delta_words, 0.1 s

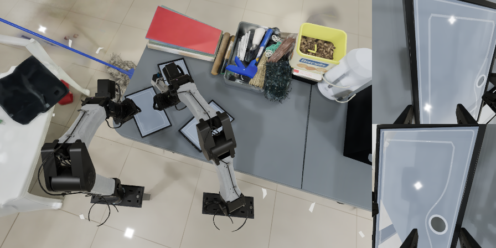R -110 835 398, -55 84 2, 71 45 54, 48. L -215 827 355, 37 89 27, 79 -46 40, 49. Camera 902, 1 94 35, 100 -1 0

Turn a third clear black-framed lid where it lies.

R left 12 up 3 near 15 tipnear 1 ccw 15 tipleft 4 open 1 L right 21 up 19 away 15 tipaway 8 ccw 12 tipright 4 close 1
